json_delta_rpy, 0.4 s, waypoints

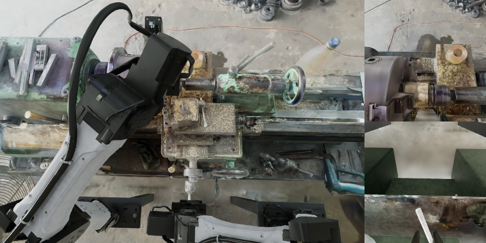R 36 40 958, 18 -2 -98, 1 100 -2, 10. L 364 120 1270, 72 0 -69, -1 -100 -1, 24. Camera 102 52 1722, 28 2 -96, 2 -100 -2

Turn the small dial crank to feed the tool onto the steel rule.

{"right": {"position": {"x": -0.9, "y": -53.4, "z": 24.7}, "rotation": {"roll": -2.6, "pitch": 0.3, "yaw": 0.0}, "grip": 0.09}, "left": {"position": {"x": 0.0, "y": 0.0, "z": -0.1}, "grip": 0.00}}
